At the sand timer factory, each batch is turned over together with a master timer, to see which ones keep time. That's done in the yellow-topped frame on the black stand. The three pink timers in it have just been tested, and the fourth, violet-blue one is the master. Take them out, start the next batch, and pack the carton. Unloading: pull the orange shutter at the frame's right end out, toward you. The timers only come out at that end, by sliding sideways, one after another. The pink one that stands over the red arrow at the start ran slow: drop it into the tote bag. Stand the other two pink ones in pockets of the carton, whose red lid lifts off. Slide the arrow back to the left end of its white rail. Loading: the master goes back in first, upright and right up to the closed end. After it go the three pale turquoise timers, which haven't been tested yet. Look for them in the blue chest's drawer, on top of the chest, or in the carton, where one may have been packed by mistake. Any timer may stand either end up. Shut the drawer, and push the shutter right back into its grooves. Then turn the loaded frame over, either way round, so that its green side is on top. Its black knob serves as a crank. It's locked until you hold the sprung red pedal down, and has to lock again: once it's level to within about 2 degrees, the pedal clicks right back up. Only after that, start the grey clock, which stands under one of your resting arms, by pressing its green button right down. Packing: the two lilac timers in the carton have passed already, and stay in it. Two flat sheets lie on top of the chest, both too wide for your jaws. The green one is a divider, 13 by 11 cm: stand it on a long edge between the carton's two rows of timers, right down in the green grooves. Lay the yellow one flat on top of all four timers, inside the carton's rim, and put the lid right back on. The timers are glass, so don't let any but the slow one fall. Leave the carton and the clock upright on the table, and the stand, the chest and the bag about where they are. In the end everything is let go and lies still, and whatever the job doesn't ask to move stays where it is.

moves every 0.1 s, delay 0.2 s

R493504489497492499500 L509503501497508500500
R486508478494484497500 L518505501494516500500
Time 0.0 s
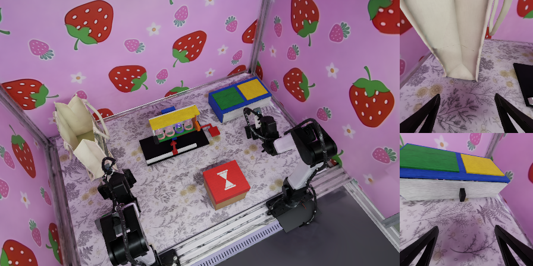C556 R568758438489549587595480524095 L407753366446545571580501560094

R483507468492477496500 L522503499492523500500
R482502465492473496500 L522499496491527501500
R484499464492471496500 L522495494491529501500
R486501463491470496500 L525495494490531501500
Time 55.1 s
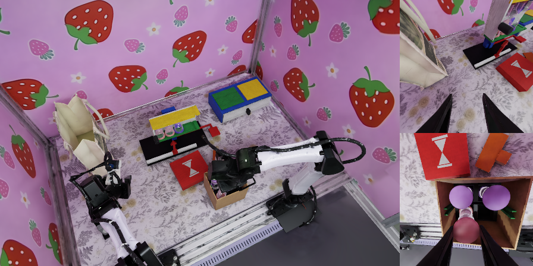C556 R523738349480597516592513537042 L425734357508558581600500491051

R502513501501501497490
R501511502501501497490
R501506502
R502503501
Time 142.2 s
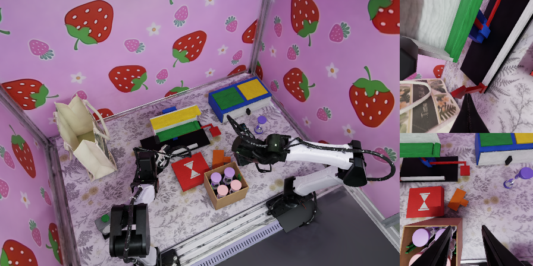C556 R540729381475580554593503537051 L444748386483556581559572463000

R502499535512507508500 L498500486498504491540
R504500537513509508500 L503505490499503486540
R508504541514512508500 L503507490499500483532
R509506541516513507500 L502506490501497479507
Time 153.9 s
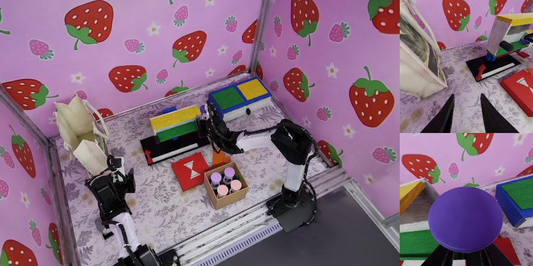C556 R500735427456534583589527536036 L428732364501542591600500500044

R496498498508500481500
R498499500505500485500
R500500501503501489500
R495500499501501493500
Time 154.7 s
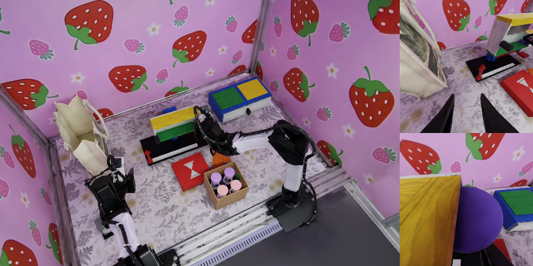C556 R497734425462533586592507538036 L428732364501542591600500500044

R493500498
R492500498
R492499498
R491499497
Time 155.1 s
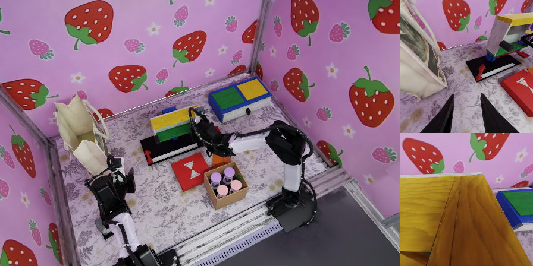C556 R493734424462534586592505538036 L428732364500542591600500500044

R494500498
R496500499
hold
hold
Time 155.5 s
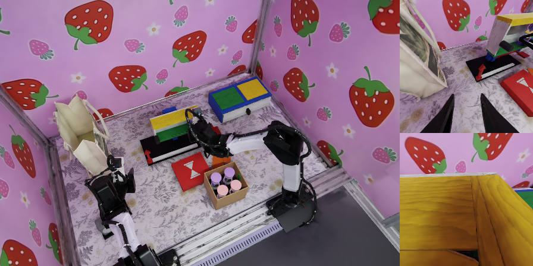C556 R491734423462534586592505539036 L428732364500542591600500500044

hold
hold
hold
hold
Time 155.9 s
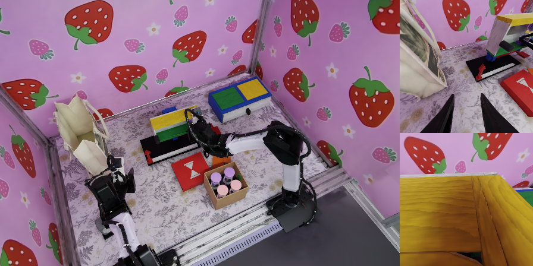C556 R491734423463534586592505538036 L428732364500542591600500500044

hold
hold
hold
R500500501500500500514
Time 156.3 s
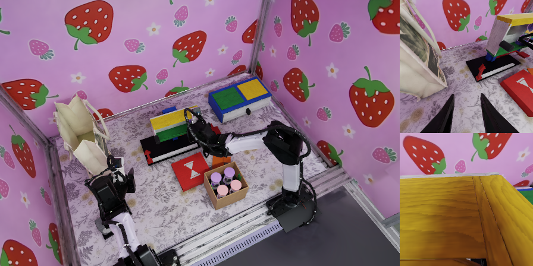C556 R491734423463535586593505538036 L428732364500542591600500500044

R500500501500500500506
hold
hold
hold
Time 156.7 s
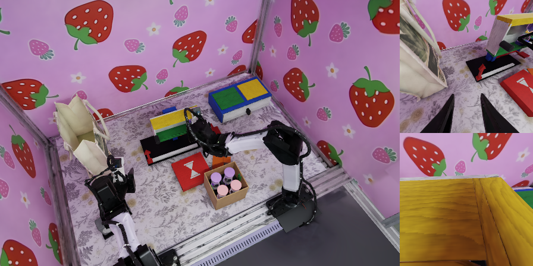C556 R490733423463534586593505537044 L428732364500542591600500500044

R501502500
hold
R505497486500498499500
R509493473500497498500
R510492471500497498500
R517482479501490500492
R523476491503483502492
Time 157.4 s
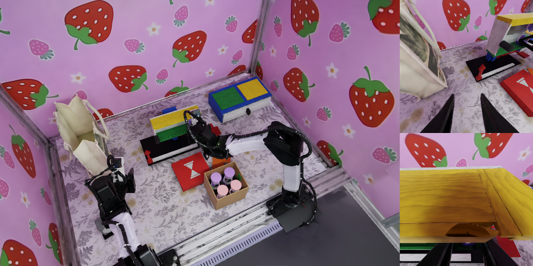C556 R491734419462536585592503539042 L428732364500542591600500500044

R525483506503484501484
R517486516503488502484
R507491518503491502484
R503496508502492501486
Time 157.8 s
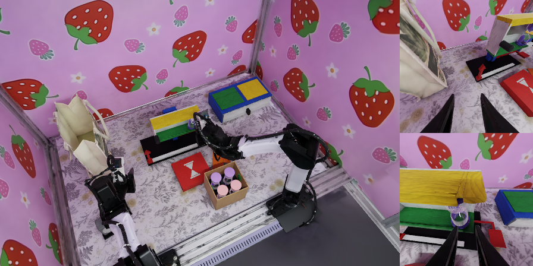C556 R498731417454536582588503548026 L428732364500542591600500500044

R499499506502494501489
R496501506501496501492
R495502508501497501500
R495503509
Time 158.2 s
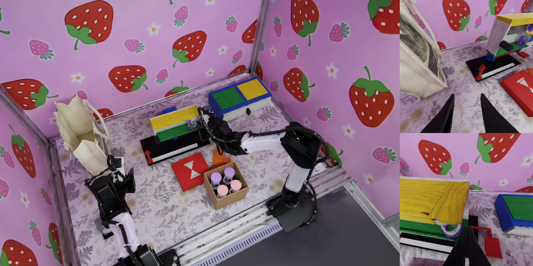C556 R499730422451534580586503551002 L428732364500542591600500500044

R494499509
R493494509502498502500
R493493510502499502500
R494494509502499502500
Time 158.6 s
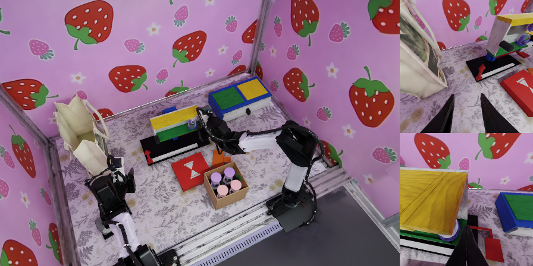C556 R499734424451536579586503552000 L428732364500542591600500500044

R496494506
R497494504502499502500
R498493503502498502500
R498493503502498502500
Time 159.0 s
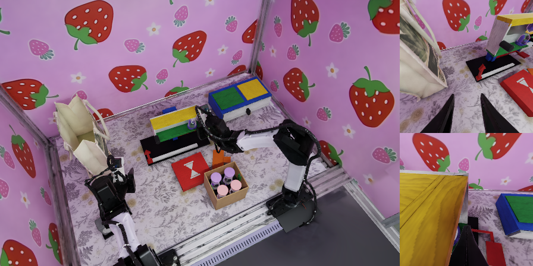C556 R498734425452536580586503551000 L428732364500542591600500500044

R498492503502498502500
R498493503
R498494502
R498495501
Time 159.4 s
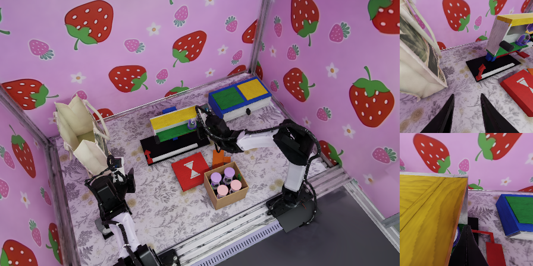C556 R498733426451536580586503551000 L428732364500542591600500500044

R498496500
R499497500
hold
hold
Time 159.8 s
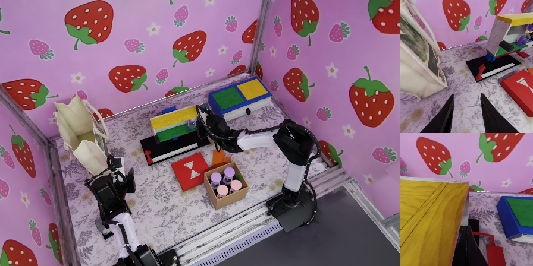C556 R497732426450534579585503553000 L428732364500542591600500500044

hold
R490501496500502499500
R480502491499504499500
R469504486499504498500
R464511480498503497500
R475514483497502497500
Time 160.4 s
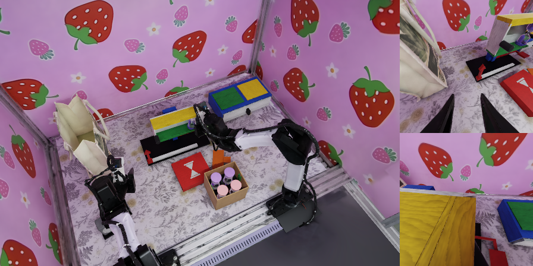C556 R493730427450532581586503551000 L428732364500542591600500500044

R474513482497502497500
R474512484497503497500
R478510486498502497500
R475512483497501497500
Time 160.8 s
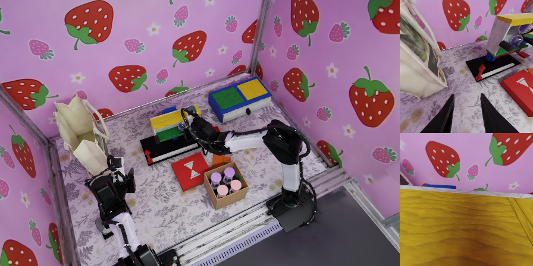C556 R483730422451532581586503551000 L428732364500542591600500500044

R473511482498502497500
R478511486498502497500
R476513483498501497500
R477513484498501497500
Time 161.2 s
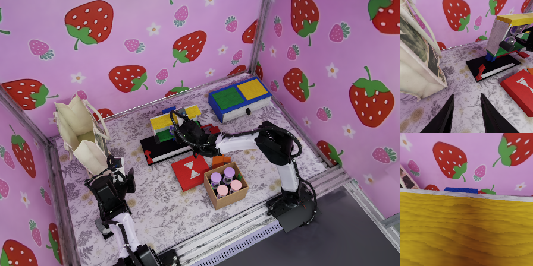C556 R473730418450532581586503551000 L428732364500542591600500500044

R473512485498501497500
R473513482498501497500
R483513485498500497500
R493512490498501497500
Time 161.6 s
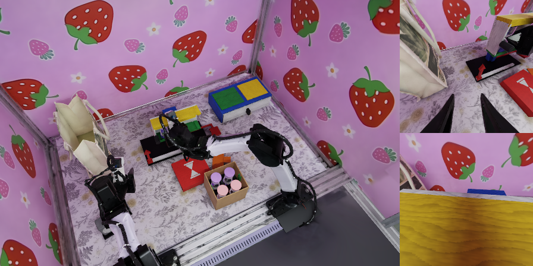C556 R463730415449532580585504552000 L428732364500542591600500500044

R499512493498500497500
R499511493
R510508483498501497500
R521506474497502497500
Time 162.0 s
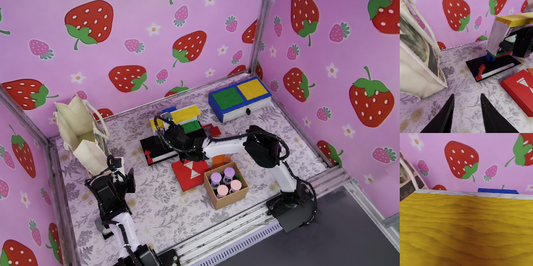C556 R460730413450532580585504552000 L428732364500542591600500500044

R528504468497502497500
R539499472495504496532
R546493481494505497532
R553497487493507495521
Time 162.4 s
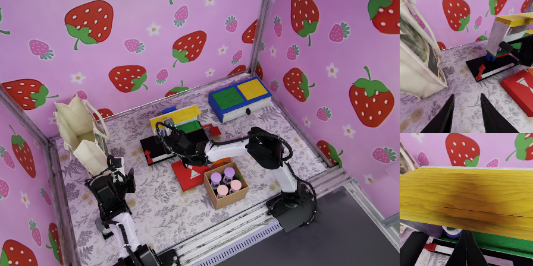C556 R464733407450536579585502553006 L428732364500542591600500500044

R542503491494506495500
R543508497495505495500
R547512501495504494500
R553513503494503493500
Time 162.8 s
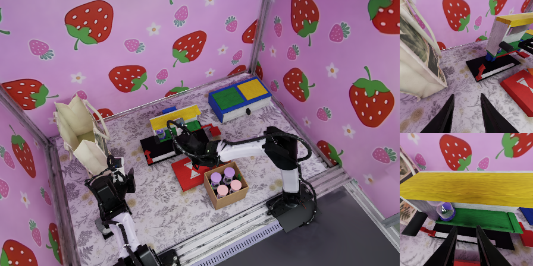C556 R475729403452539579587505550032 L428732364500542591600500500044

R552506509494502495500
R550505511495501497500
R549510510495500496500
R548514511495499495500
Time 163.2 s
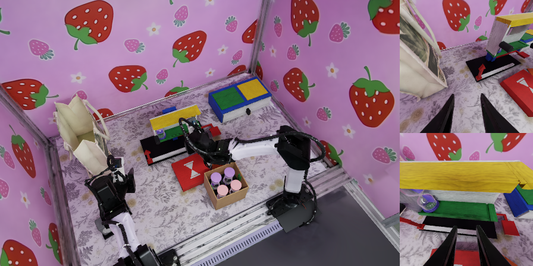C556 R489731405456544578588504547032 L428732364500542591600500500044

R545513512496498495500
R544512513496497496500
R530509506497497497500
R528508507498496497500
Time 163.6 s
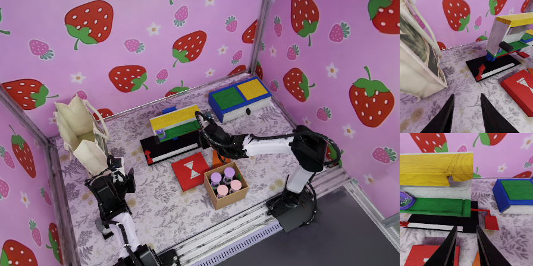C556 R504733411459549577589504545032 L428732364500542591600500500044

R529509509498496497500
R537513512497496497500
R530509510498497498500
R527509509498496498500
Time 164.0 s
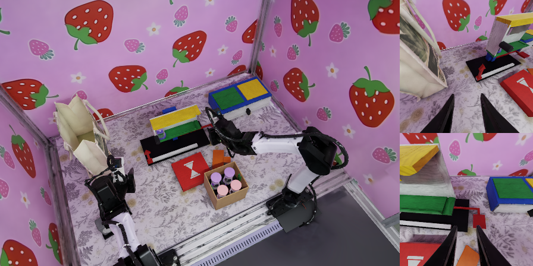C556 R514735416459551576589503546032 L428732364500542591600500500044

R527511510498495498500
R534513513497495497500
R528511510497496497500
R524511509497495498500
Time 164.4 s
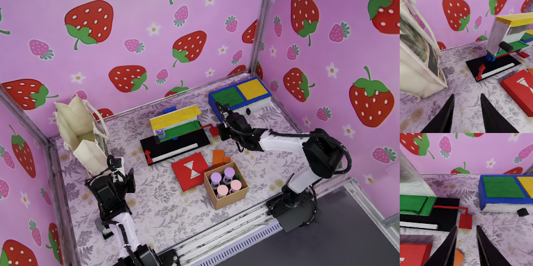C556 R524737423460553574589503546032 L428732364500542591600500500044

R525513509497495498500
R531517513496496497500
R527515510497497497500
R523517510496496497500
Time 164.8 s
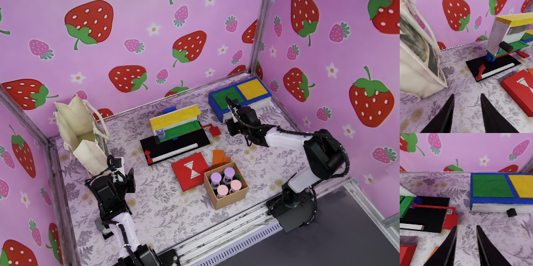C556 R534739429461556573589503546032 L428732364500542591600500500044

R524521511495495496500
R529526515493496496500
R524523512494497496500
R519520512494497497500
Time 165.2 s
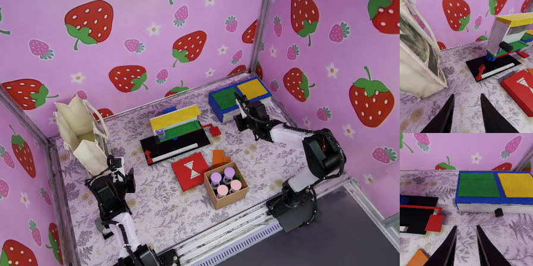C556 R545742436463558572589502545032 L428732364500542591600500500044

R518517516494498497500
R521518519493499497500
R522519515493500497500
R517520509493499497500
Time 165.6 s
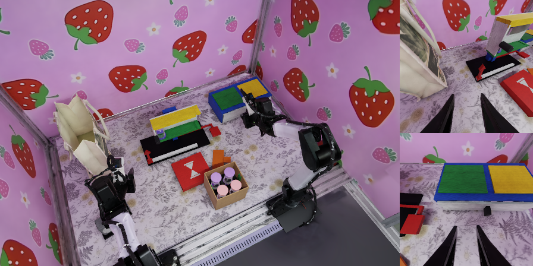C556 R553747443466562570590501543032 L428732364500542591600500500044

R511519505493498497500
R509517504493499498500
R508516503493499498500
R506515501494499498500
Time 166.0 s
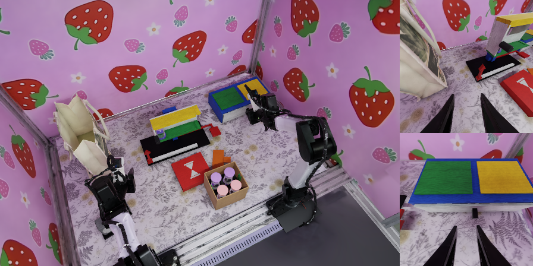C556 R560750449469565569591500542032 L428732364500542591600500500044

R505515500494499498500
R505514498494499499500
R505514498494499499500
R505514499494500499500
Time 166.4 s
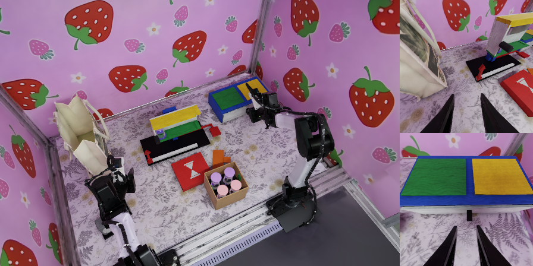C556 R562752452470567568591499541032 L428732364500542591600500500044

R504513498494500499500
R502512495494499499500
R501511493495499499500
R500510493495499500500
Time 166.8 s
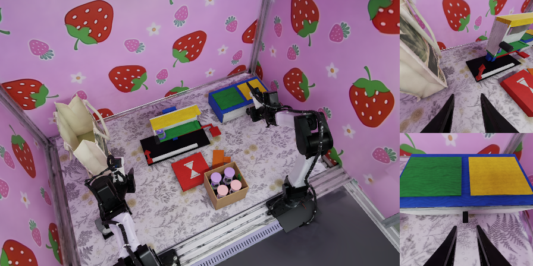C556 R564753454471568568591499541032 L428732364500542591600500500044

R499510493495499500500
R500510493495499500500
R500509493495499500500
R500507495497500500500
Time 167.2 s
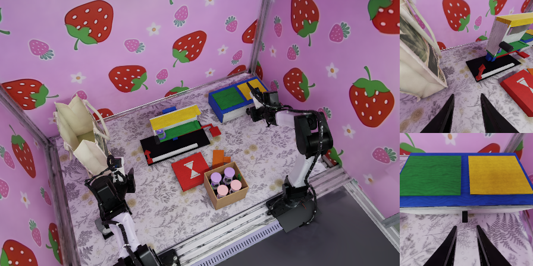C556 R564754453470568567591500541032 L428732364500542591600500500044

R500504497
R500502499
R500502499
R500502499
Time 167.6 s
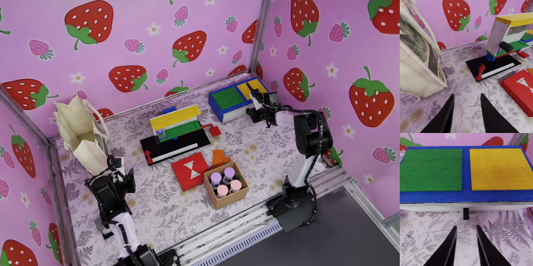C556 R564755452470570565591501541032 L428732364500542591600500500044

R500502499
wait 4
R496507509501500500500
R493513518502500500500
R491518523
R490513526503501501500
R491499522505501501500
R492491516505500501500
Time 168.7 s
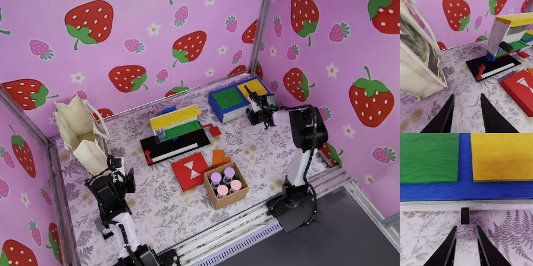C556 R563764454471574561591502541032 L428732364500542591600500500044

R495487511505500501500
R496488510505500501500
R496488510504500501492
R497489509504501500492
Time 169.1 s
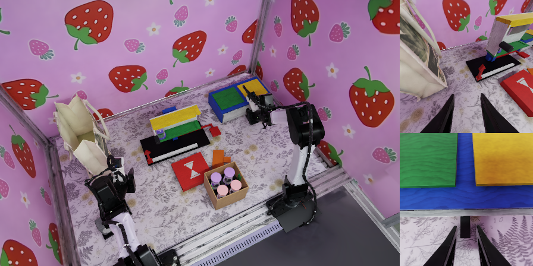C556 R562766456470573561591502541032 L428732364500542591600500500044

R497489509504501500484
R497490508504501500485
R497491507503500501487
R498492506503500501491
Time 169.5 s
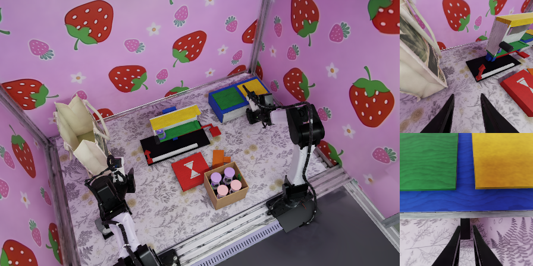C556 R562765457470573562591502541016 L428732364500542591600500500044

R499492506503500501495
R499493506503501501495
R505492492503500501495
R511491479504499501490
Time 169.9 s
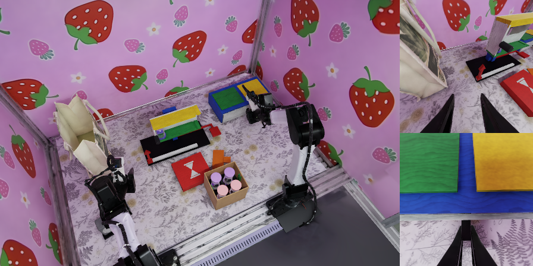C556 R562765457471572562591501542012 L428732364500542591600500500044

R511491478504499501490
R512492469503499501490
R514493467502498501490
R514493465
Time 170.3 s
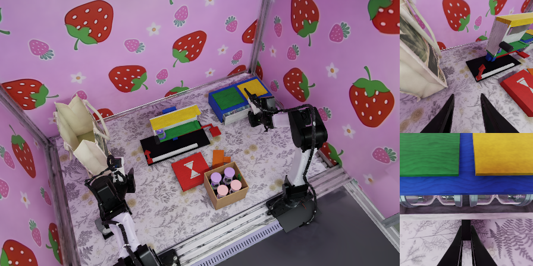C556 R564765452471572563591500542012 L428732364500542591600500500044

R515494464
R514494466501498501490
R513494468
R511494474
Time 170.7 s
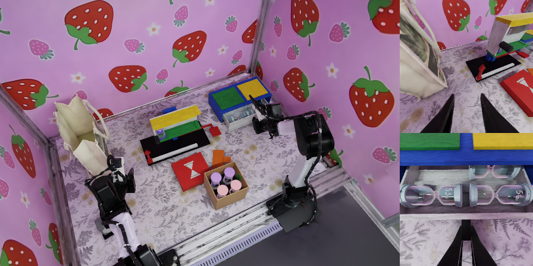C556 R569765442471572563591500541012 L428732364500542591600500500044

R509494478501499501490
R508494481
R507494483
R506494486
